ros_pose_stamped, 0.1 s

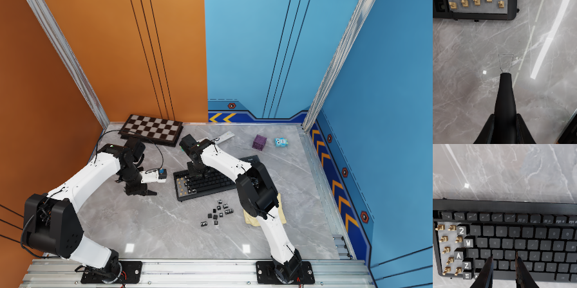R 376 13 71, 24 8 -97, 28 -96 -1, 26. L 261 224 124, -1 -12 -99, -96 -26 4, 23. Camera -124 -59 885, 64 0 -77, 0 -100 0
right_pose: {position: {x: 0.3759, y: 0.0128, z: 0.0706}, orientation: {x: -0.982, y: -0.141, z: -0.126, w: 0.024}}
right_gripper: {position: 0.0257}
left_pose: {position: {x: 0.2609, y: 0.2239, z: 0.1239}, orientation: {x: 0.793, y: -0.606, z: 0.030, w: 0.050}}
left_gripper: {position: 0.0233}

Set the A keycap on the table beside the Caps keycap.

right_pose: {position: {x: 0.3593, y: 0.0444, z: 0.0801}, orientation: {x: -0.984, y: -0.127, z: -0.121, w: 0.014}}
right_gripper: {position: 0.0255}
left_pose: {position: {x: 0.2553, y: 0.2329, z: 0.1262}, orientation: {x: 0.787, y: -0.615, z: 0.052, w: 0.029}}
left_gripper: {position: 0.0000}
